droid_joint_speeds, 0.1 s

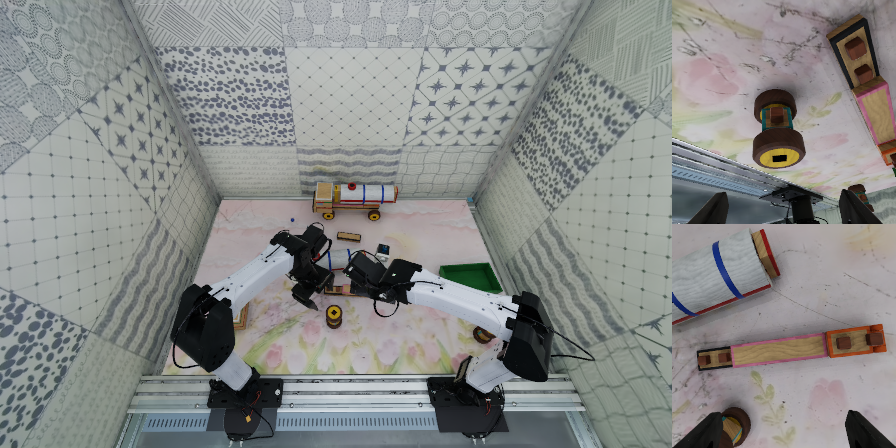R joints 55 91 74 -55 23 66, 252 -51 152, 48 2 -88, -20 -97 -14, 75. L joints -32 92 74 -67 20 -86, 224 95 133, -15 -35 -93, 80 -60 10, 69. Camera -112 59 894, 63 -1 -78, -1 -100 0

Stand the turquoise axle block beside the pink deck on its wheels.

[-0.39, -0.14, -0.09, -0.02, -0.14, -0.18, 0.13, -0.08, 0.30, 0.05, 0.01, 0.21, 0.02, 0.20]
